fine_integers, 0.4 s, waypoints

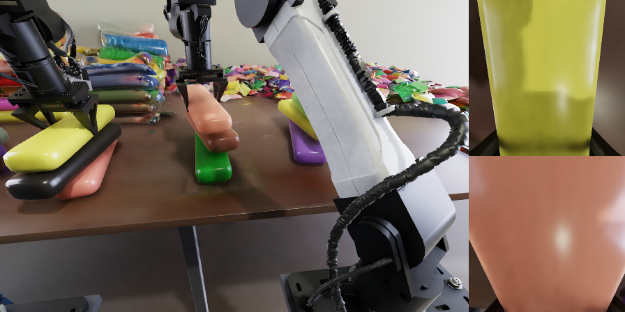R 411 -11 115, 3 2 -100, 25 -97 -1, 70. L 320 249 102, 23 3 -97, 2 -100 -2, 70. Camera -103 -40 265, 86 -8 -51, -10 -99 -1
41135,-1088,11495,-31015,-3936,-579,6961,31966,24898,10157,-30946,-227,-3682,7002

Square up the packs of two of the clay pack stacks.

41669,-1747,10095,-31097,-4827,293,6455,30134,24687,10357,-31230,676,-3309,6502
